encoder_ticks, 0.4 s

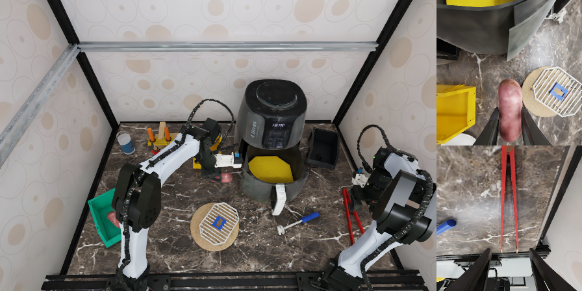R joints -32 105 76 -73 6 -27, 227 -470 81, -23 2 -97, -9 -100 0, 60. L joints -31 115 99 -65 19 58, 340 43 135, -3 -37 -93, -100 0 3, 33. Camera -121 58 884, 63 -2 -78, -2 -100 1
1689,3238,2908,1221,2121,1746,60,1695,3353,3179,1314,2269,2710,33

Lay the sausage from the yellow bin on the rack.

1689,3238,2908,1221,2121,1746,60,1622,3279,3071,1272,2360,3024,29
